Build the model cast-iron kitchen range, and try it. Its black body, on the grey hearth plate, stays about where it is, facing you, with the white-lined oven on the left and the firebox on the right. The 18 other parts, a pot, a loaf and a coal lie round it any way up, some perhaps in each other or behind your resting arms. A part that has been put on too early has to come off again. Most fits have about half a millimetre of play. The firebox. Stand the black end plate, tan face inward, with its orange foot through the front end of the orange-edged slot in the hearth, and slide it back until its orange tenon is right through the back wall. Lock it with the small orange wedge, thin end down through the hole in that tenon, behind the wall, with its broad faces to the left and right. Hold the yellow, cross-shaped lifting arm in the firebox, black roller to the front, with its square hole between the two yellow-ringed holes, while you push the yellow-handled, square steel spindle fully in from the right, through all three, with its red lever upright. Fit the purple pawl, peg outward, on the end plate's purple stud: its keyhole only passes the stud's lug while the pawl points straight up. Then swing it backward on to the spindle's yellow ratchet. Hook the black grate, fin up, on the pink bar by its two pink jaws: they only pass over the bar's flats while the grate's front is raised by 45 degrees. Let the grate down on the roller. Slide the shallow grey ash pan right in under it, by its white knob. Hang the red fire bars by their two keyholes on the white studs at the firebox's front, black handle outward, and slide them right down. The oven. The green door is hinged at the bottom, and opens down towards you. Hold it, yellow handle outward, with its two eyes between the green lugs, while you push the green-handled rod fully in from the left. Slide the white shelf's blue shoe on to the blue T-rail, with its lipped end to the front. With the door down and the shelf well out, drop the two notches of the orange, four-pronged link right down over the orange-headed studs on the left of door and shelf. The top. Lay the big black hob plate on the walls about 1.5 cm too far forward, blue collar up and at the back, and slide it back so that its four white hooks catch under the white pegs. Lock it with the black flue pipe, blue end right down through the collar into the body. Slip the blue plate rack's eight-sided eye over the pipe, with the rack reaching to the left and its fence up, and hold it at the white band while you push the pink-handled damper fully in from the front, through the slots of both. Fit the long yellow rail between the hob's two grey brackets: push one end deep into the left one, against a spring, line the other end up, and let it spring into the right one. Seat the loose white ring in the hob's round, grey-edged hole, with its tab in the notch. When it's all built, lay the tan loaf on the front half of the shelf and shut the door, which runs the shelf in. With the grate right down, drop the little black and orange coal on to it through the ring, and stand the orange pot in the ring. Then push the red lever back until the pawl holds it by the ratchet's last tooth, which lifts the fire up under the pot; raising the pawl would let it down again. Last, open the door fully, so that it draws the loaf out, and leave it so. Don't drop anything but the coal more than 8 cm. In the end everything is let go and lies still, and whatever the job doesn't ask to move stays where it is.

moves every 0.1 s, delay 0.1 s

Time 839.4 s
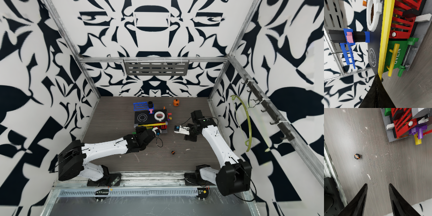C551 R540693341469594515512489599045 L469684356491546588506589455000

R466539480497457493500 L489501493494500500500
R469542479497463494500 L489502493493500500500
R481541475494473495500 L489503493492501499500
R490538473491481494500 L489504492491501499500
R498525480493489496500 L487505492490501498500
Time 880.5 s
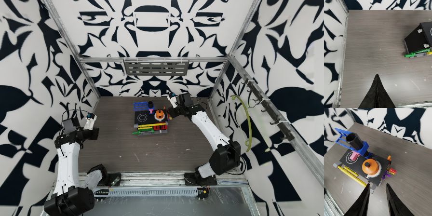C551 R516668377445567549577520560034 L399678343507577563599499489000

R507521522511467524500
R508530520509471524500
R509531517509475524500
R508530513508478523500
R508528510508481522500
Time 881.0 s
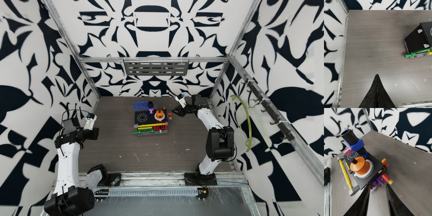C551 R524680387420548535553532578034 L399678343507577563599499489000

R506531508505486519500
R506534505502490516500
R500532499499492512500
R496530494497493509500
R496519492498494508500
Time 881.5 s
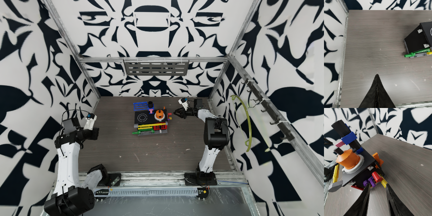C551 R527693392411535528541538583034 L399678343507577563599499489000

R497512491499495507500
R498507492500495506500
R498507492499496505500
R499507492499496505500
R499507492498496505500
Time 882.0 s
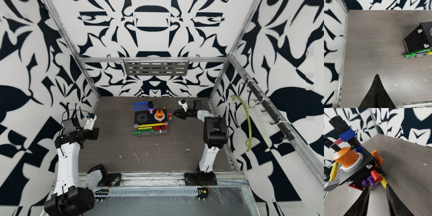C551 R526695392410533526539539583034 L399678343507577563599499489000

R499507493498496505500
R499505495499497503500
R500502497
R501499498
hold
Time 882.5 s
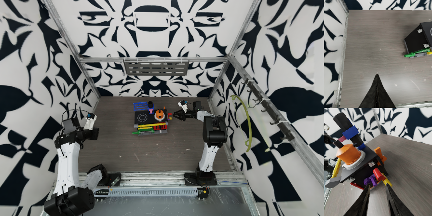C551 R525697390407530523534541585034 L399678343507577563599499489000

hold
hold
hold
hold
R494502505499502500500
R487503509500503500500
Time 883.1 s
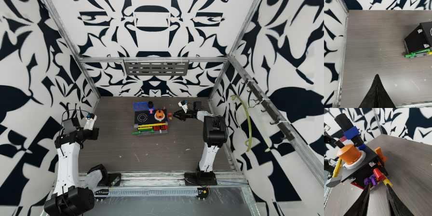C551 R526697390407530522534541585034 L399678343507577563599499489000

R481504512501503500500
R477505513502503500500
R477509512499502499500
R480514510496502498500
R490513516493502498500
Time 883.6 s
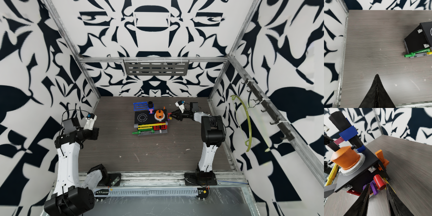C551 R519699391407528522533543584034 L399678343507577563599499489000

R496509522493502497500
R498504528491502497500
R497503527488502496500
R496508525485502496500
R496512522483502496500
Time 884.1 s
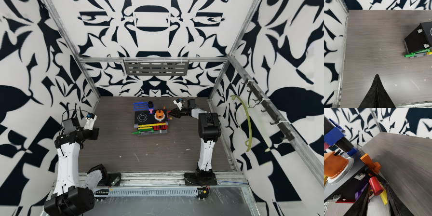C551 R517702399407531519533551579034 L399678343507577563599499489000

R496516518484501496500
R496516515485501496500
R496515512487501496500
R496512507491501496500
R496511505493501496500
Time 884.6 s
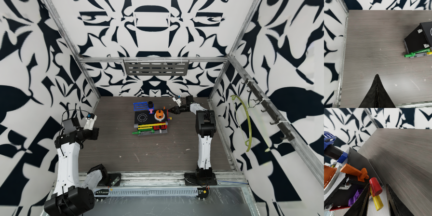C551 R517705406407535514534562571034 L399678343507577563599499489000

R496511506494501496500
R495511509494501496500
R495513509494501496500
R495513509494501496500
R495510507495501497500
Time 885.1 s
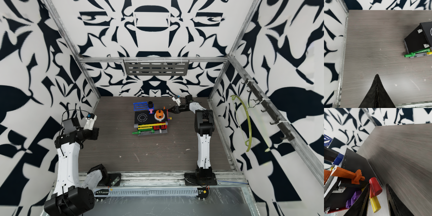C551 R517707408408536512535566567033 L399678343507577563599499489000

R496508505496501497500
R496506503497501497500
R496505503498500497500
R496505504499500497500
R496505504499500497500
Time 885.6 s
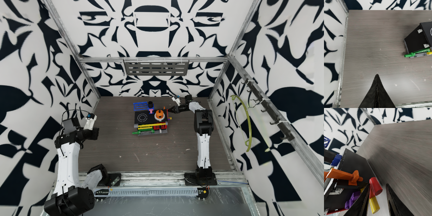C551 R517708408408537511535568564033 L399678343507577563599499489000

R496504503
R497502501
R499501501
hold
hold
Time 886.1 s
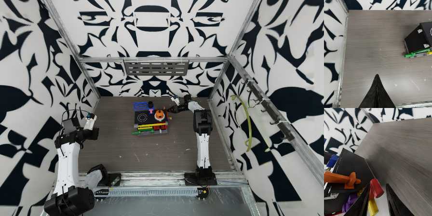C551 R516709409409540510537567564033 L399678343507577563599499489000

hold
R501503500498501500500
R501506500495501499500
R501507499494501499500
R501508500494500499500
R500509500493500499500
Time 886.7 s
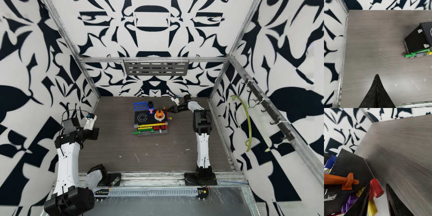C551 R516711409409540510537569562033 L399678343507577563599499489000

R500509500493500499500
R500510500493500499500
R500510500494500499500
R500511502495500499500
R500514502495500499500
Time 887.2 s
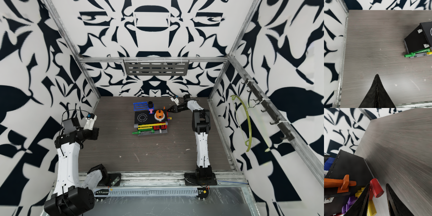C551 R516712410409541506538574556033 L399678343507577563599499489000

R500500500500500500500
R500500500500500500500
hold
hold
R500498500505500499500
R499495500509500499500
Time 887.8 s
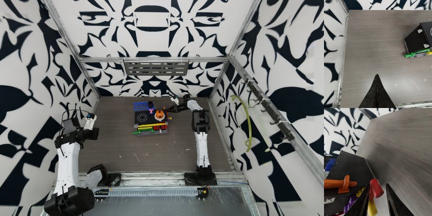C551 R515712410409541505537576554033 L399678343507577563599499489000

R499492500513500499500
R499489500516500498500
R506487494510500498500
R512486489504500499500
R512486490
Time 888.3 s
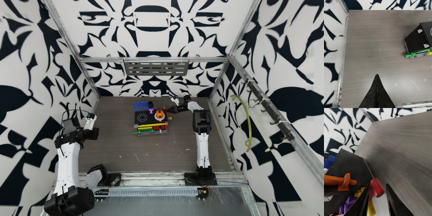C551 R516712409409540509537570561033 L399678343507577563599499489000

R515484491
R519481495
R520478496
R516477499504500500500
R512476500505500500500
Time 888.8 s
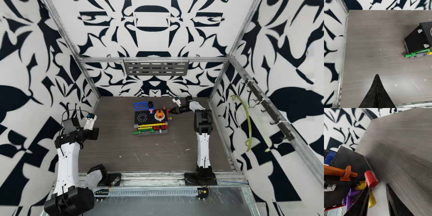C551 R520712407409541508538571559033 L399678343507577563599499489000

R510477500505500501500
R510477499505500501500
R513475501505500501500
R514474501505500501500
R511474501505500501500
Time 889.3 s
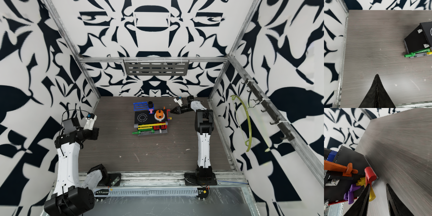C551 R523711407410542508538571559033 L399678343507577563599499489000

R508478500505500501500
R505481499504500501500
R504481499504500501500
R504481499504500501500
R504481499504500501500
R503482499504500501500
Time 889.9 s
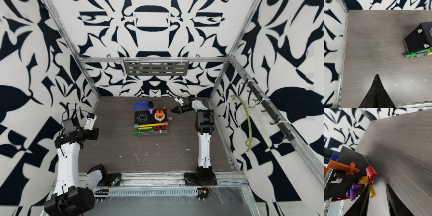C551 R524710407410542509539570560033 L399678343507577563599499489000

R503485499503500501500
R501492499
R499500498
R499504498
R499504499
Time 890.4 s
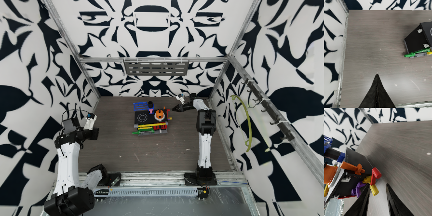C551 R525704408410542511539567563033 L399678343507577563599499489000

R499503499
R499503499
R499503499
R499504499
R499504500
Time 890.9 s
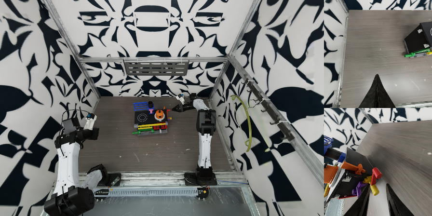C551 R525704408410541511538568563033 L399678343507577563599499489000

R499504500
R499503500
R499503500
R500503500
R500503500
R500503500
R500503500
R500503500
R500502501
R500502501
R502501500
R505499500
R504498500
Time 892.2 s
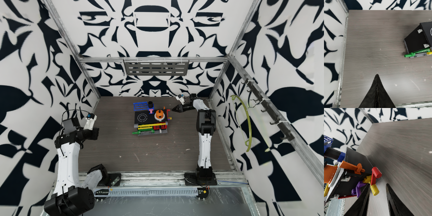C551 R525705407409541510538569562033 L399678343507577563599499489000

R504497500
R503497500
R502497500
R502497501
R502497501
R502497501
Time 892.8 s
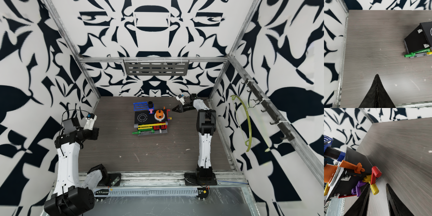C551 R526705407409541510538569562033 L399678343507577563599499489000

R502497502
R501497502
R500498501
hold
hold
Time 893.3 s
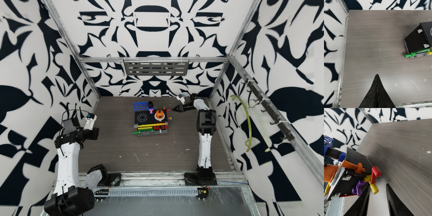C551 R526705407409541510538569562033 L399678343507577563599499489000

hold
R502493499503500492483
R504485498507501485483
R502464490515501476490
R500440482523502470500
R491422469531501467500
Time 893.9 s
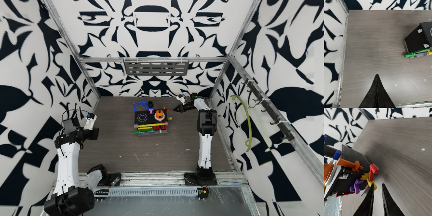C551 R528703406415551513546562564017 L399678343507577563599499489000

R486419464536500465500
R485434458538501464500
R488449458539503463500
R487462455541504463500
R485465455544504464500
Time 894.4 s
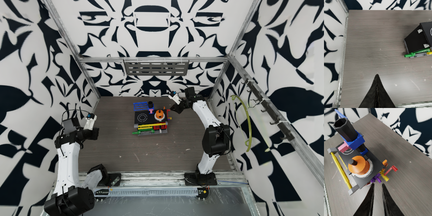C551 R519675385437570533555510583017 L399678343507577563599499489000

R481472458545502466500
R479477463545501468500
R475489472544500469500
R472497478542499469500
R469507484537498471500
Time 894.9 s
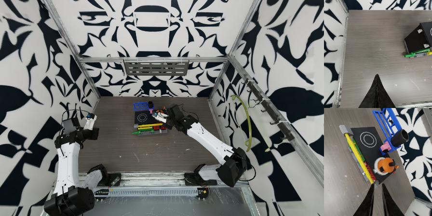C551 R502671360458570557532452582017 L399678343507577563599499489000

R467512488534497474500
R471517497528499479500
R476523501524500481500
R485520507519502487500
R490516509515503491500
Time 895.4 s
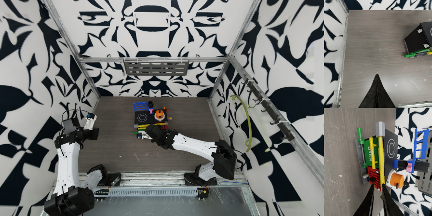C551 R487685351471565570497426568017 L399678343507577563599499489000

R496509512512504496500
R499504512511505499500
R500500511509504501500
R500499511508504502500
R502500510507505502500
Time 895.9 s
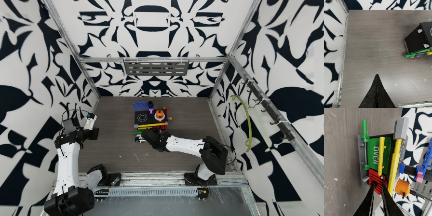C551 R484693353476564573488423563017 L399678343507577563599499489000

R504503510506505501500
R505501508506505501500
R506497507506505501500
R506493507506505502500
R506492507506505503500
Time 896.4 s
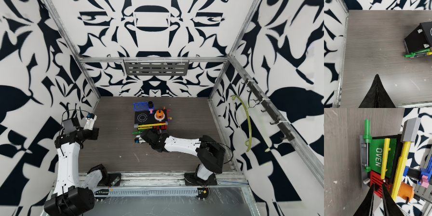C551 R483696353476564573486423563017 L399678343507577563599499489000

R506492507506506503500
R506492507506506503500
R505492506506505503500
R503493505504504503500
R502494503503503502500
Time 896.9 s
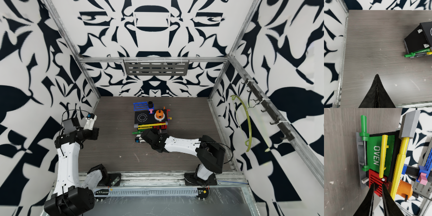C551 R484695354478561576488421560016 L399678343507577563599499489000

R500494501501502502500
R500496500
R499497499
R499497499
R499497499
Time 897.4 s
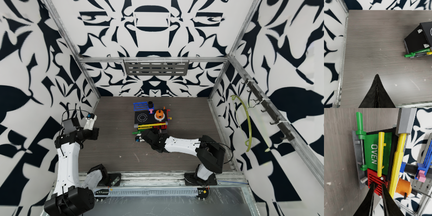C551 R485694355479559578491420559016 L399678343507577563599499489000

R499497499
R499497499
R499498500
hold
R499498500
